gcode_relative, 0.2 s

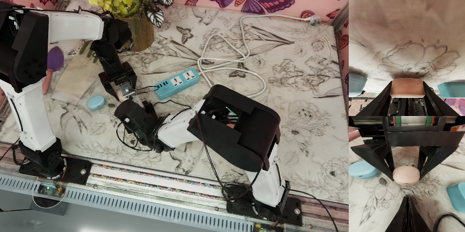R 229 126 15, 66 49 -57, 62 -79 3, 7. L 274 164 20, -30 -27 -92, 65 -76 1, 58. Camera -102 -69 700, 43 7 -90, 17 -98 0

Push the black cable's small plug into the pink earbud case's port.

T1 G91 G1 X0.4 Y0.8 Z0.6 A0.0 B0.0 C0.0 S0.0
T2 G91 G1 X0.0 Y0.0 Z0.0 A0.0 B0.0 C0.0 S17.4
